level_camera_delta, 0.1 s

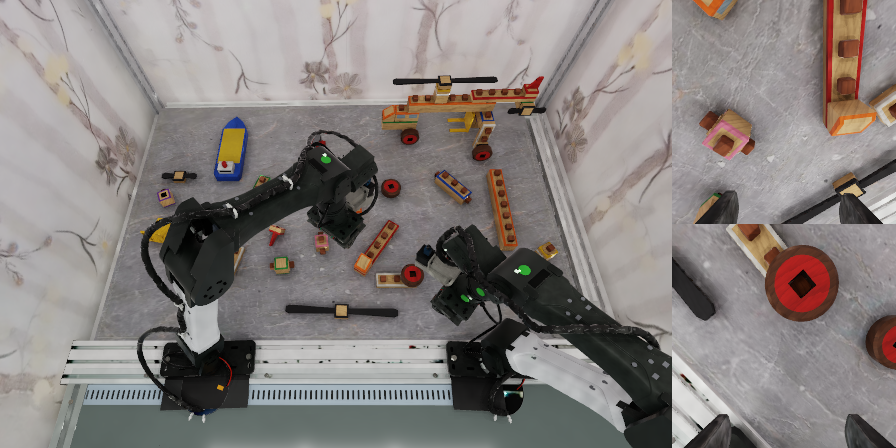R 213 785 242, -20 96 17, 64 0 77, 69. L -11 766 373, 9 100 -3, 75 -9 -66, 58. Camera 879, -2 88 47, 100 2 0

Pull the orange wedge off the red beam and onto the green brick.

R500500500500500500501 L526510486501491508499
